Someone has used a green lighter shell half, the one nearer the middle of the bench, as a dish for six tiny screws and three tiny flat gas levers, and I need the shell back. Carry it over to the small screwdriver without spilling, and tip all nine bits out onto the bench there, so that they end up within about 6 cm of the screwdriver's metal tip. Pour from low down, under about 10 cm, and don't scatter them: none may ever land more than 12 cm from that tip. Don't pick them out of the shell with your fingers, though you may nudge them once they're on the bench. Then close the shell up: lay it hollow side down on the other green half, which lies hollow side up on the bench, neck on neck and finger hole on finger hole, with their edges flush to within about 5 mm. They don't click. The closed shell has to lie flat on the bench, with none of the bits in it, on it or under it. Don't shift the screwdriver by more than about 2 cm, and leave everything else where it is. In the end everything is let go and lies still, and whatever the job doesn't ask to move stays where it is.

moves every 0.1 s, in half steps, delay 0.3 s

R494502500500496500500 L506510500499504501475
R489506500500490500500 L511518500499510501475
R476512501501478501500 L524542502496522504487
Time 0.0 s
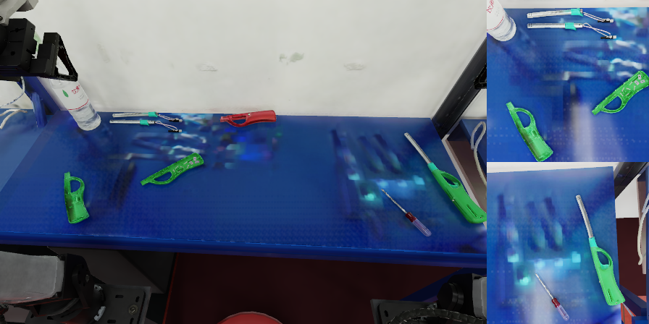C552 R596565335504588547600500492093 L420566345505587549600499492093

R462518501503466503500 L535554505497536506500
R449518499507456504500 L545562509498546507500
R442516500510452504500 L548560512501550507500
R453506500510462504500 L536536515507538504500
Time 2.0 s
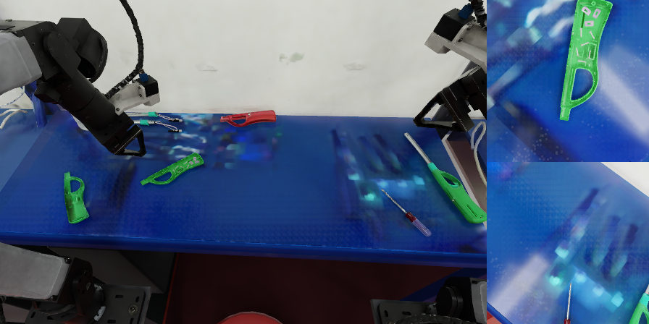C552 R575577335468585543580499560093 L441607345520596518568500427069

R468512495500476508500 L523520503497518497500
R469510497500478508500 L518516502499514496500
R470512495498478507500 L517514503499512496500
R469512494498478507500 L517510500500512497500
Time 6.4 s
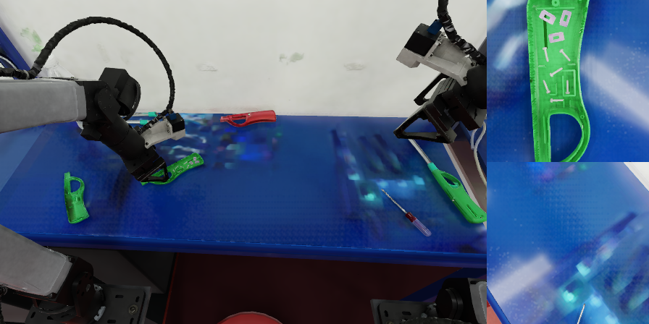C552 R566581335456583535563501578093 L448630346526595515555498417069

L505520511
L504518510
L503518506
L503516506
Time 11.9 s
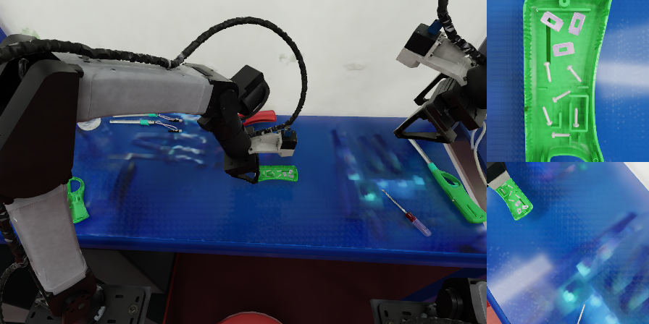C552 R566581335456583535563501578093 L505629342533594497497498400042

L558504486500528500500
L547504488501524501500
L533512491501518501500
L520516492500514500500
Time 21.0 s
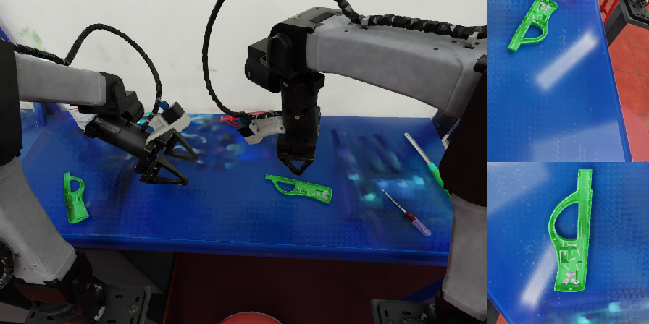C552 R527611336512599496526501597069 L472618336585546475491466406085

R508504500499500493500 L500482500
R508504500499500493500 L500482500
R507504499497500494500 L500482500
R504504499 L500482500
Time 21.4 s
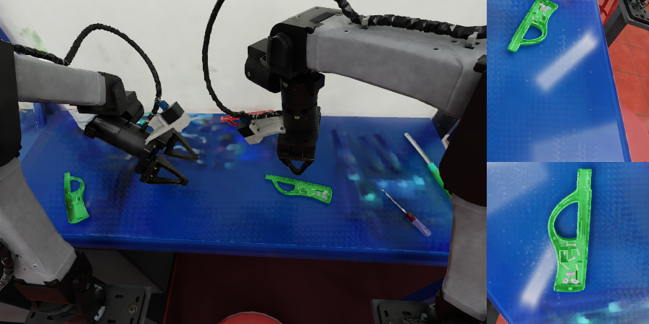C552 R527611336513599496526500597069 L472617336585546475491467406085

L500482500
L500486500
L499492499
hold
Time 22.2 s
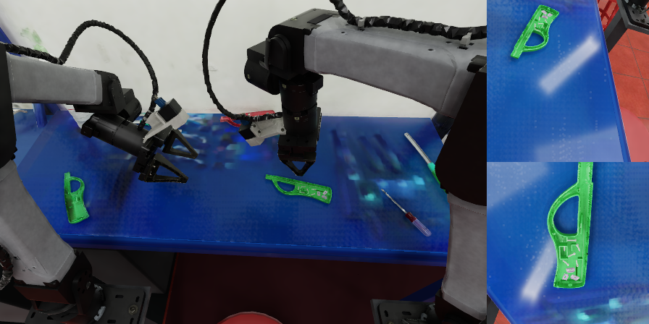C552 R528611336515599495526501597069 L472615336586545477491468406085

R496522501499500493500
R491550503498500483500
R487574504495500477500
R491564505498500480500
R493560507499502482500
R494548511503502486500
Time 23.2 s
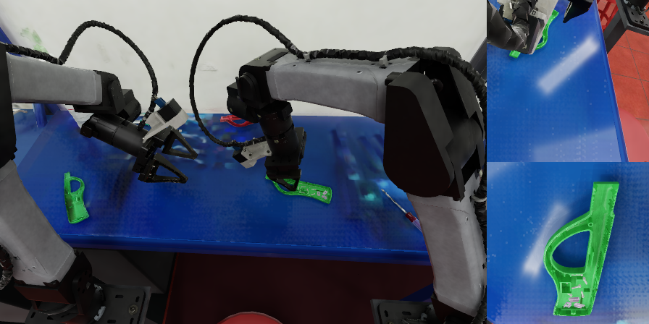C552 R526626336531594490525502597069 L472615336586545477492467406086

R496526507
R499528504
R501528501
R504530499
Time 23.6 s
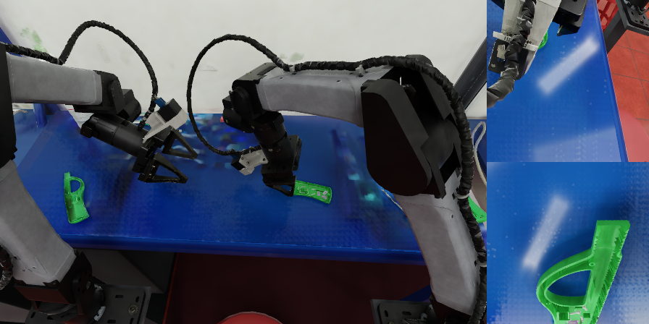C552 R525631337534593490525501597069 L472615336586545477492467406086

R504528496
R506526494
R504524496
R506520497
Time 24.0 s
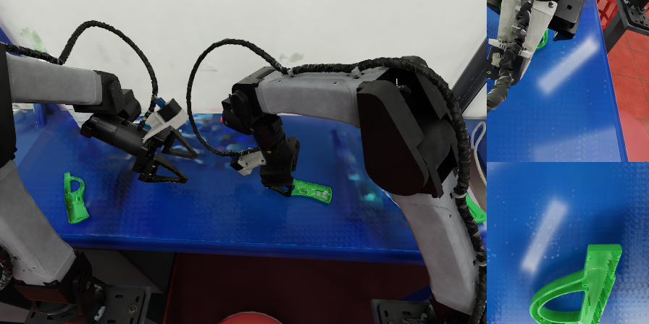C552 R524634338534594491526500597069 L472615336586545477492467406086

R506518497
R506514494
R507514496
R507514493
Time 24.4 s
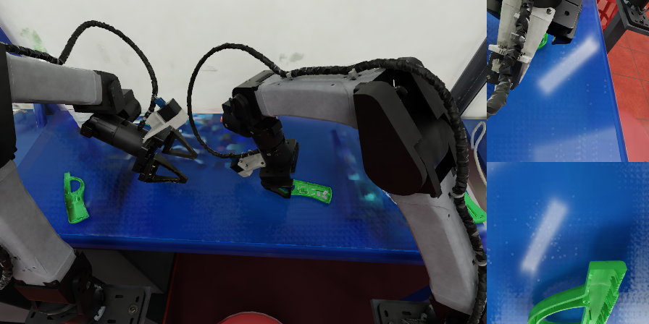C552 R524635338533594491526500597069 L472615336586545477492467406086

R507514493
R507514493
R506512494
R506512494
R506510497
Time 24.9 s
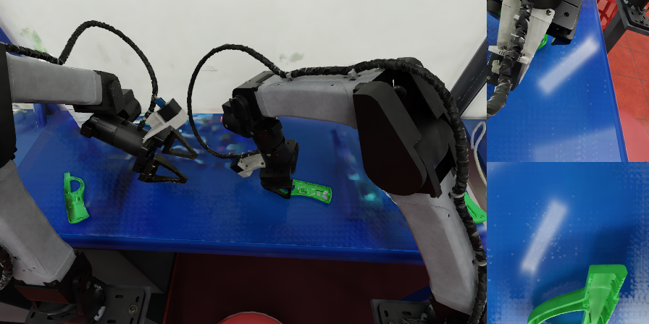C552 R524636338533594491526500597069 L472615336586545477492467406086

R506508497
R504508496
R504508496
R504508496
R506508497
R504508496
R504506496
R504506496
R504506496
R504506496
R504508496
R504506496
R504504499
R501502501
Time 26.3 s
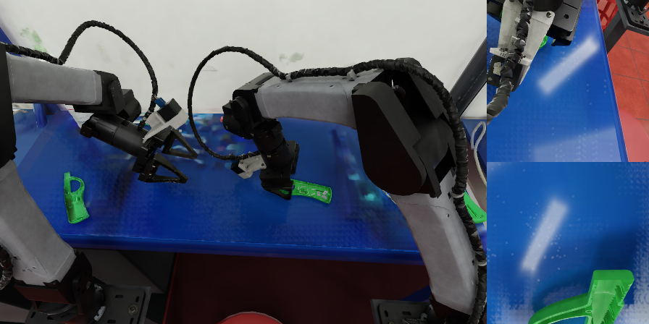C552 R525637337534594491526500597069 L472615336586545477492467406086

R501502501
hold
R500502500500500500495
R501502501500500500495
R501502501499500499490
R500502500500500500490
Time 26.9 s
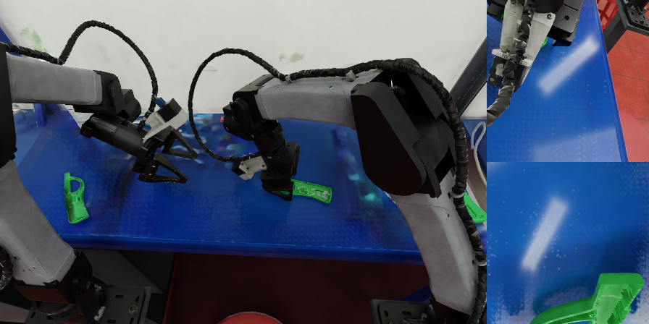C552 R525637337534593490525500597068 L472615336586545477492467406086

R500502500500500500490
R501498501500500500490
R500498500500500500490
R500498500500500500490
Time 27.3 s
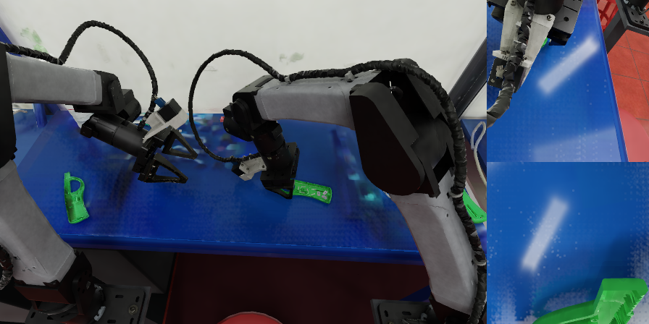C552 R525637337535593490525501597055 L472615336586545477492467406086

R501498501500500500490
R501498501500500500490
R500498500500500500495
R500498500500500500495
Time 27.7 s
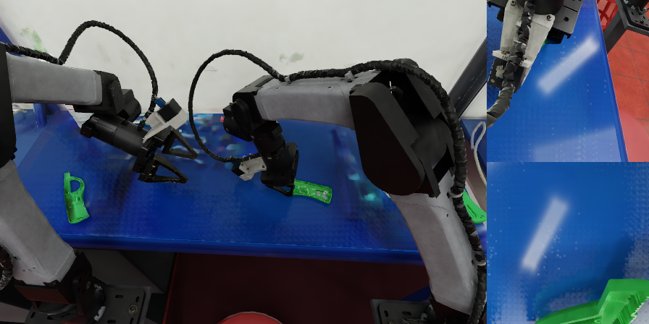C552 R525637337535593490525501597043 L472615336586545477492467406086

R500486500503500506495
R499472501504500513505
R503452503505502520500
R501430507508504526500
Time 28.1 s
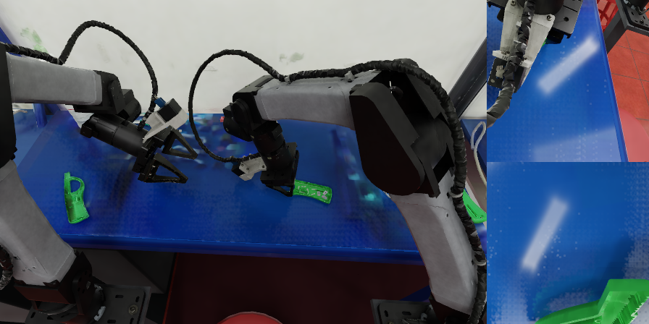C552 R525637337535593490525501597042 L472615336586545477492467406086

R504412516509506530500
R511406523509510530500
R524420525509514527500
R532434522507516524500
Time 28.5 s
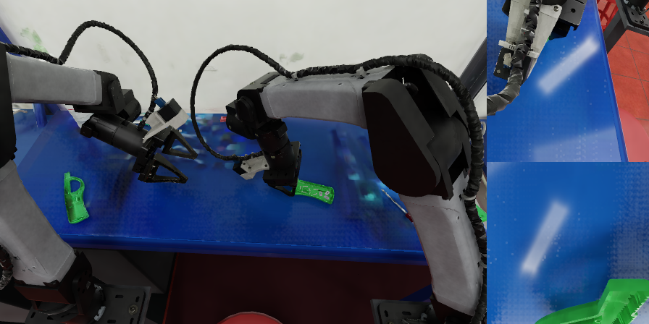C552 R526634336531595491526500597042 L472615336586545477492467406086

R539448523505518523500
R543456528507522524500
R545462532509524524500
R543464533511524526500
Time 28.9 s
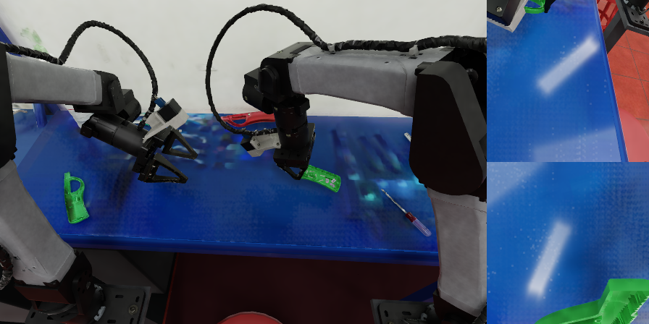C552 R529624340520598494533499594042 L472615336586545477492467406086

R540464536514524526500
R539464538516524526500
R542464538516524526500
R542462538519524526500
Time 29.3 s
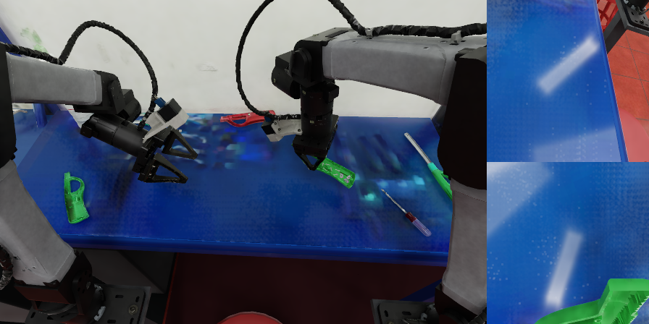C552 R538622344512599493546501589042 L472615336586545477492467406086

R542460538521524527500
R539458535524524527500
R535456530528520532500
R532452528530518535500
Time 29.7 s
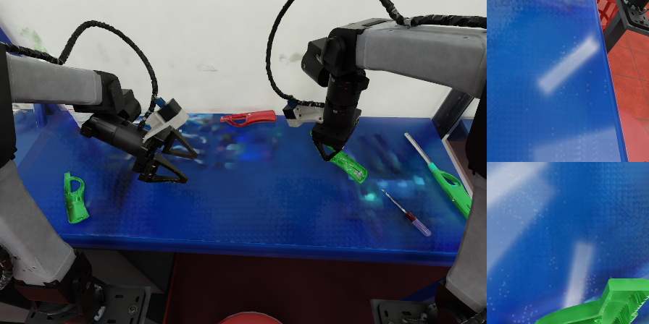C552 R547620349504600496558501582042 L472615336586545477492467406086

R526450525536516537500
R522446526540512539500
R515448522543506539500
R511446520544504540500
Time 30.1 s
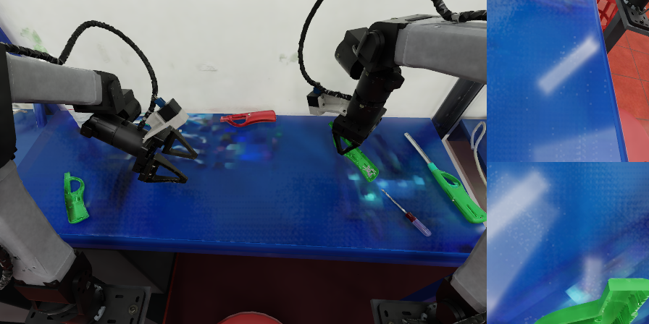C552 R555617351494600504567501574042 L472615336586545477492467406086

R505446517546500539500
R504446516546498539500
R500448517545494535500
R495450518542494532500
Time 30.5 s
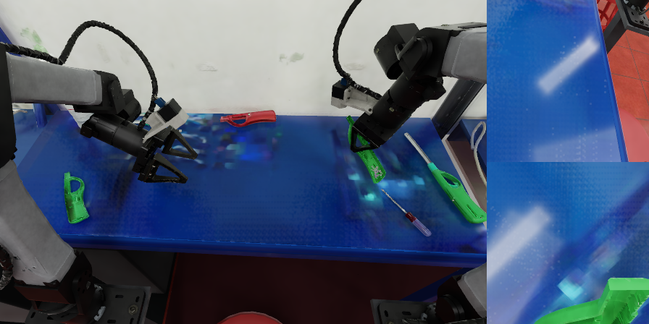C552 R560614349480596518573503569042 L472615336586545477492467406086

R494452520539494529500
R494456520535494525500
R495456518532494522500
R497456517534494520500
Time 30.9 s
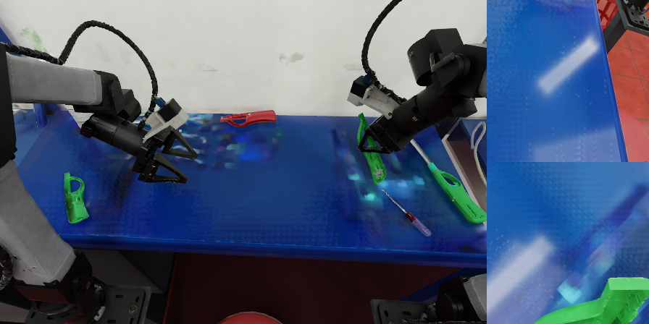C552 R563611347468590530573504568042 L472615336586545477492467406086

R495458515529494516500
R495460515525494512500
R494460520521494510500
R495464518520496509500
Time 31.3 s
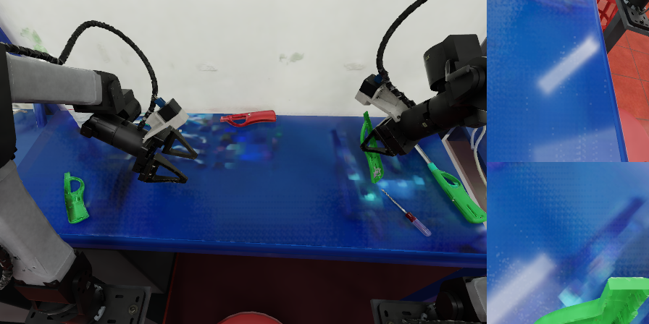C552 R563610347461585536573504568042 L472615336586545477492467406086

R497466517518496507500
R497466517518496507500
R497468517517496506500
R497468517517498506500
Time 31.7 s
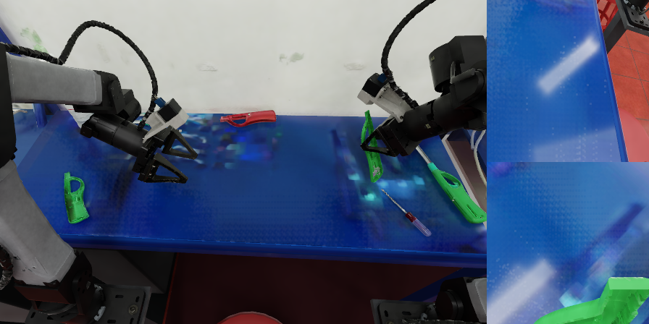C552 R563609347459583538572504569042 L472615336586545477492467406086

R497468517517498506500
R497468517517498506500
R497468517517498506500
R497468517517498506500
R497470514515498505500
R498472513515498505500
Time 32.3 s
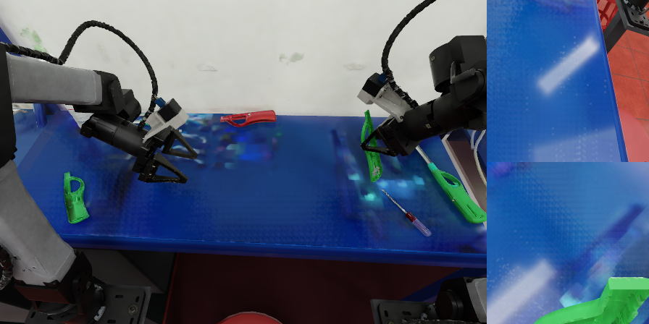C552 R563609347458583538572504569042 L472615336586545477492467406086

R500474511513498504500
R500476511513498504500
R498476510513498504500
R498478510513498504500
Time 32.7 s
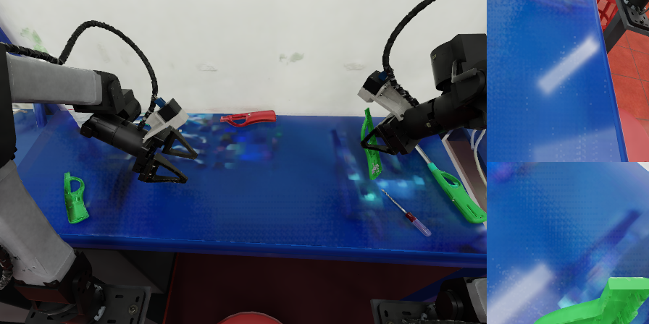C552 R563608348458582540572503570042 L472615336586545477492467406086

R498478510513498504500
R498478510511498503500
R500478508511498503500
R500478508511498503500
R500478508511498503500
R500478508511498503500
R500478508511498503500
R498480507510498504500
R498486507507498502500
R499494504
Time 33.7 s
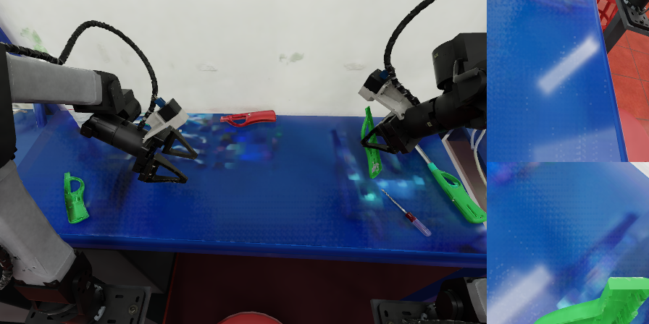C552 R563607348457581541572503570042 L472615336586545477492467406086

R499498504
R499498504
R503496500507500507500
R504496496511500512500
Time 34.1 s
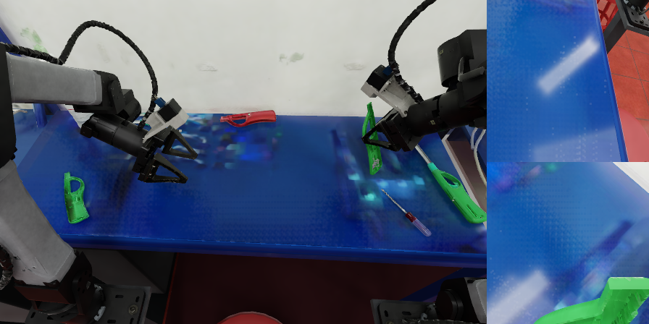C552 R563606349456579543571501570042 L472615336586545477492467406086

R513496488519500520500
R514492483528498526500
R514490483533498532500
R512486486539496535500
R509484489542494535500
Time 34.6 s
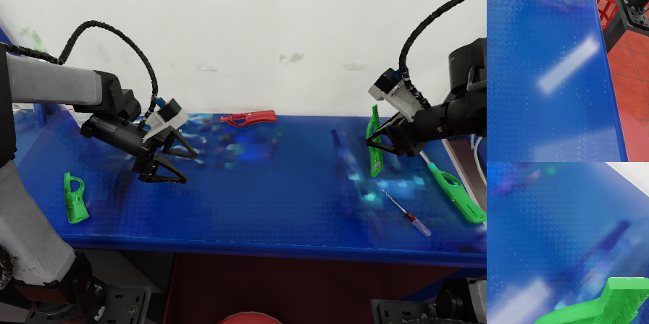C552 R565606347453574548572502569043 L472615336586545477492467406086

R512484489542492535500
R512484489545490535500
R510484487545490535500
R510484485546490533500
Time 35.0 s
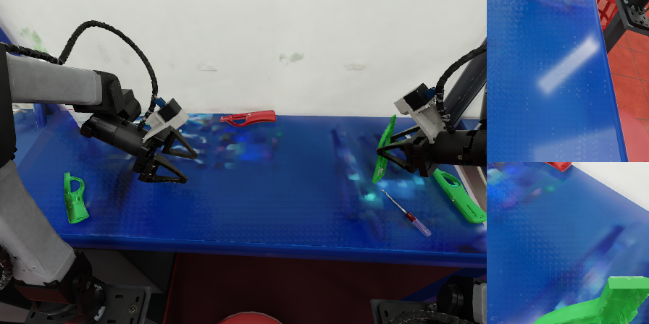C552 R570608342444558559574504567043 L472615336586545477492467406086

R510480485545490532500
R510478487542492529500
R509480489536492526500
R503480492528492520500
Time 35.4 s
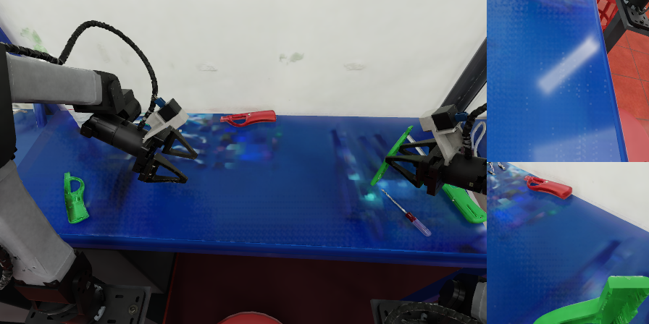C552 R573609339436536568574504567043 L472615336586545477492467406086

R503478497522492515500
R504480496515494507500
R510486490508496506500
R497494500
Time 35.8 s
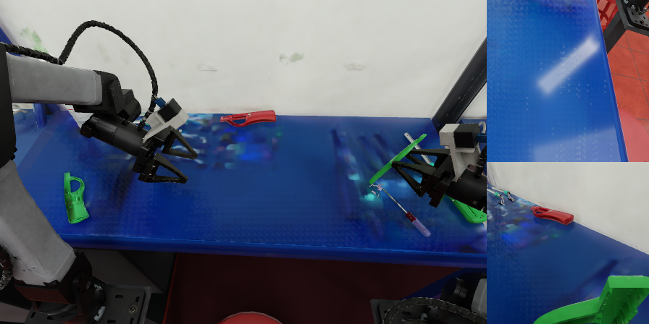C552 R575609336432517571573503569043 L472615336586545477492467406086

R481500512
R490502504
R509506492
R509506497
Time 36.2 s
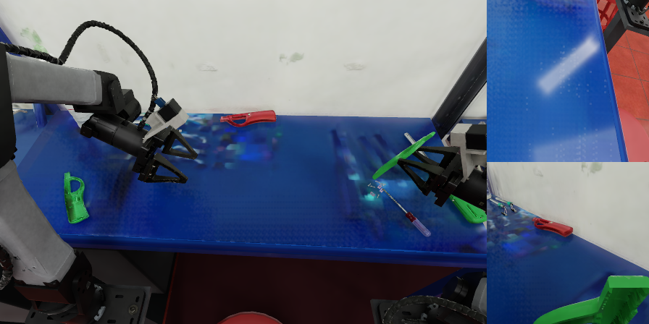C552 R576606336431511571572499570043 L472615336586545477492467406086

R494504508
R488500517493498498500
R494500520489502494500
R499498525480506488500
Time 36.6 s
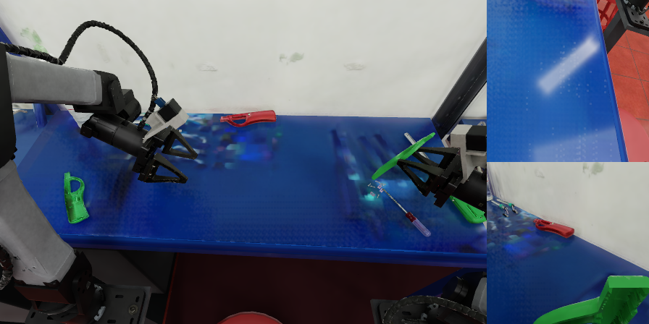C552 R576606336431510571572500570043 L472615336586545477492467406086

R497492528476506481500
R507500519471512478500
R523514506464518477500
R548528484458528477500
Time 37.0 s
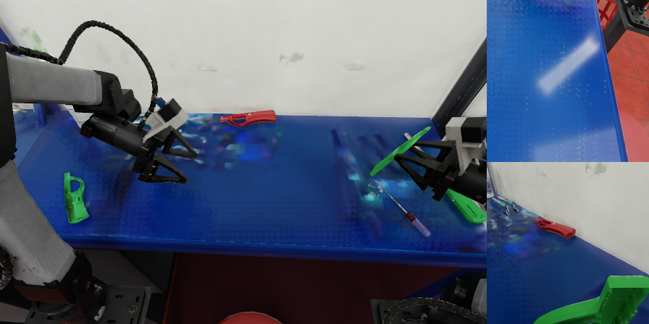C552 R575604338430514570571498571043 L472615336586545477492467406086

R566532470455532476500
R577532453457534478500
R575530442457532481500
R551528449465522487500
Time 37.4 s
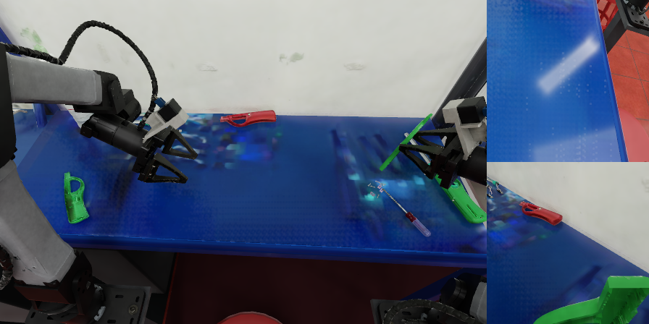C552 R579601340439529573576496565043 L472615336586545477492467406086

R535522444466516491500
R525518445470512492500
R527510447473512492500
R519506454475510494500
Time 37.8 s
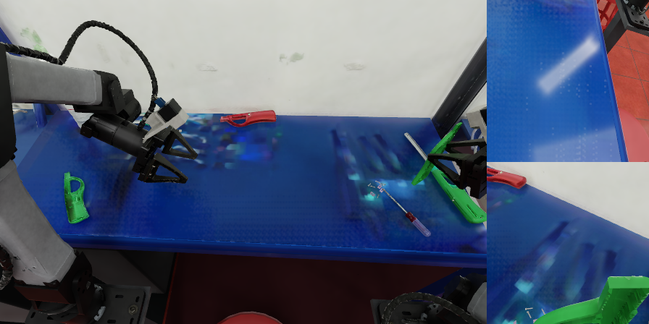C552 R590603334455546577585497552043 L472615336586545477492467406086

R513506462479508495500
R508504468482506498500
R506504469483504500500
R505500473484504498500
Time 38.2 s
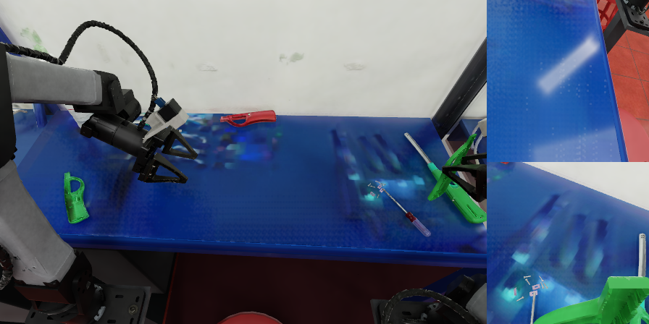C552 R595604327463555575589498546043 L472615336586545477492467406086

R503500475486504500500
R503500475486504500500
R505498473486504500500
R503498480489504500500
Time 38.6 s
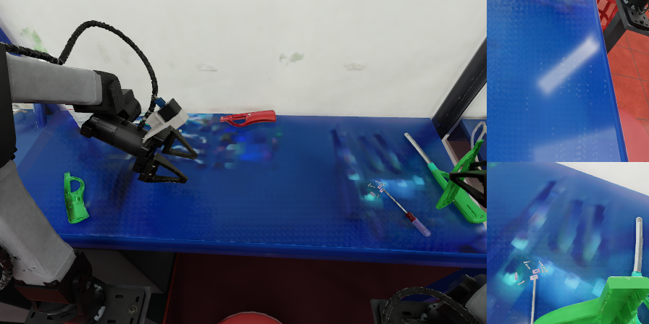C552 R596604324466559573590498544043 L472615336586545477492467406086

R500498486490502501500
R497500491493500501500
R499500493493500501500
R500500494493502501500
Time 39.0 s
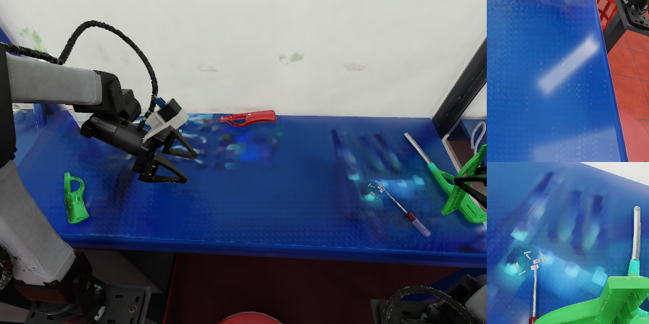C552 R597604321468562572591498542043 L472615336586545477492467406086

R500500494494502503500
R500500494494502503500
R500500494494502503500
R499500496494502503500
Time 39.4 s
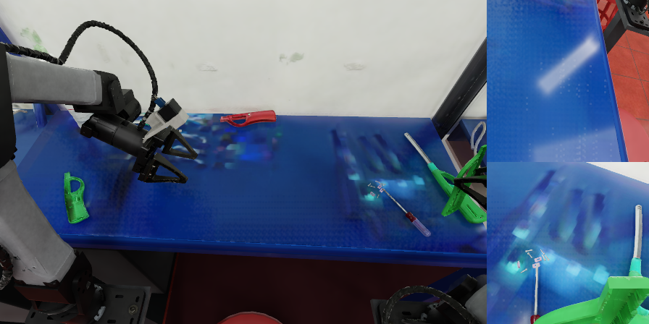C552 R597604321468562572591498542043 L472615336586545477492467406086

R499500496494502503500
R499500496494500503500
R499500496494500503500
R499500496494500503500
R499500496493502504500
R499500496493502504500
R499500496493502504500
R499500496493502504500
R499500496493502504500
R499500496494500503500
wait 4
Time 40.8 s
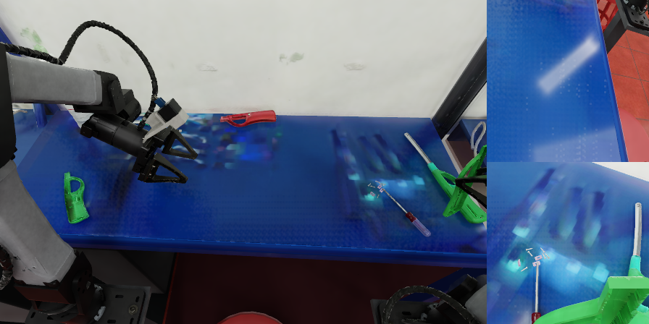C552 R597604320468563571591499542043 L472615336586545477492467406086

hold
hold
hold
R490494510501498504500 L504502507500496500500
